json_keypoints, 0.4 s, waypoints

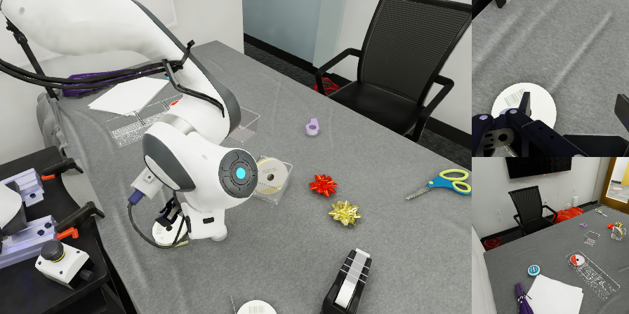R 377 -256 86, -13 67 -73, 92 36 16, 87. Camera 261 -722 632, 40 62 -68, 81 -58 -5
{"arm": {"points": [393.4, -336.1, 174.0, 328.1, -275.5, 77.4, 426.4, -236.5, 94.9]}}

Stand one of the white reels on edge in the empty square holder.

{"arm": {"points": [374.3, -400.9, 148.6, 300.6, -332.6, 63.7, 404.6, -304.9, 64.0]}}
